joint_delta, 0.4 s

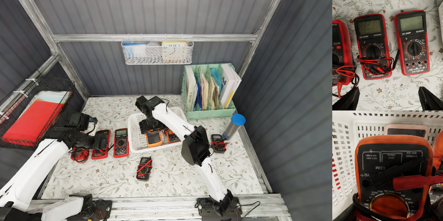R joints 42 134 133 -82 -1 28, 354 15 116, 6 8 -99, 25 -97 -6, 78. L joints -4 71 61 -61 -2 -4, 266 290 149, 32 0 -95, 0 -100 0, 85. Camera -52 -58 798, 63 -1 -77, -2 -100 0

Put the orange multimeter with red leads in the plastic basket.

R519556514589490555460 L500500500500500500501
